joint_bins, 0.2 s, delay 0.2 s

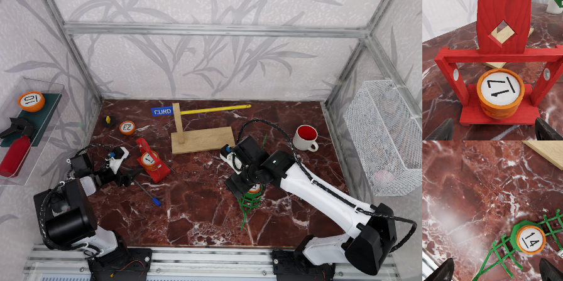R joints 45 78 68 -56 0 0, 225 -81 181, 29 29 -91, 71 -71 0, 87. L joints 28 87 31 3 62 52, 322 306 99, 65 -66 -37, -72 -69 -4, 80. Camera -146 6 945, 57 0 -82, 2 -100 1

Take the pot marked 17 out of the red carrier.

128 128 128 128 128 128 233 128 128 129 126 128 130 214
